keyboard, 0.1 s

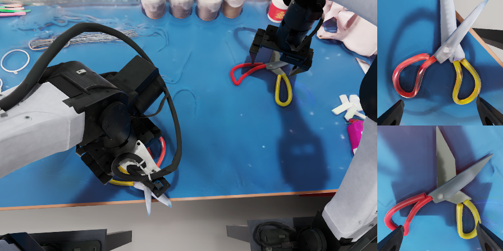R 228 497 367, 1 100 -2, 93 -2 -36, 92. L -106 484 131, 0 100 0, -72 0 -70, 92. Camera 543, 3 93 38, 100 -3 0

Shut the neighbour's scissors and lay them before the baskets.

R> f1 L> f2 e1
